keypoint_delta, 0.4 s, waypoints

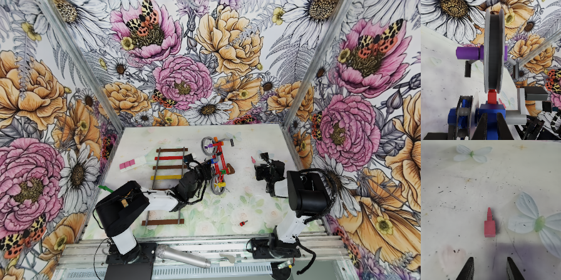R 270 848 503, -21 53 82, 97 0 24, 33. L -11 717 447, 46 12 88, 70 -67 -27, 10. Camera 885, 0 77 63, 100 0 0

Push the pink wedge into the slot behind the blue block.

R500498502507496505499495502 L502467499494462499512451498
